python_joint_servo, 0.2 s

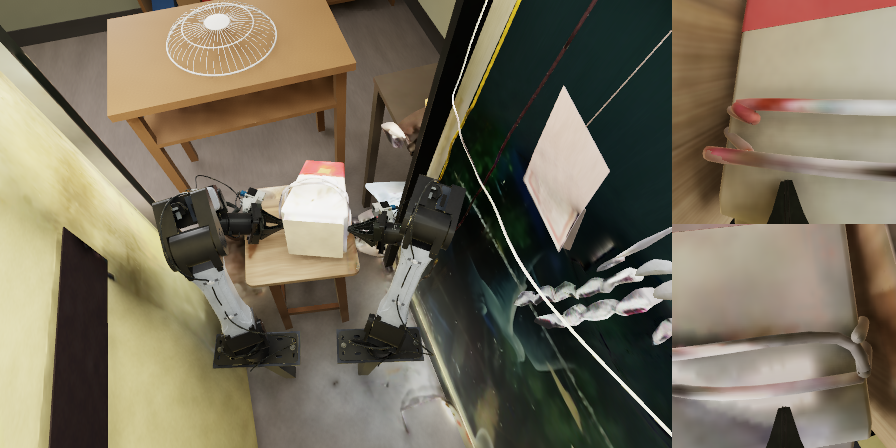R joints -24 126 61 -82 -77 -40, 285 -96 77, 22 97 -12, -32 -4 -95, 0. L joints 18 114 62 -62 67 19, 307 88 76, 14 -92 -36, 16 -34 93, 0. Camera -133 -47 913, 46 -1 -89, -3 -100 -1
right.servo_j([-0.411, 2.191, 1.060, -1.435, -1.348, -0.695])
right.gripper.move(0.000)
left.servo_j([0.323, 1.992, 1.090, -1.075, 1.171, 0.329])
left.gripper.move(0.000)

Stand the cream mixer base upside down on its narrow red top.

right.servo_j([-0.389, 2.031, 0.942, -1.424, -1.382, -0.690])
left.servo_j([0.277, 1.868, 0.962, -1.125, 1.335, 0.290])
